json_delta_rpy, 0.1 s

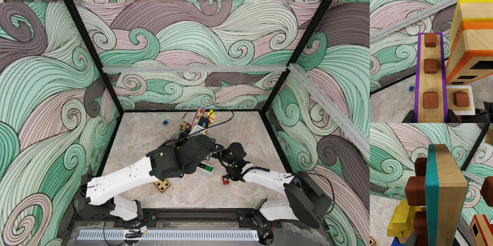R 259 21 288, 32 93 16, 83 -36 43, 27. L 245 23 406, 95 -15 -29, -25 -91 -33, 31. Camera -116 52 876, 65 1 -76, 0 -100 -1

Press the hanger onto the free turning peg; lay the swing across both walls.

{"right": {"grip": 0.00}, "left": {"grip": 0.00}}
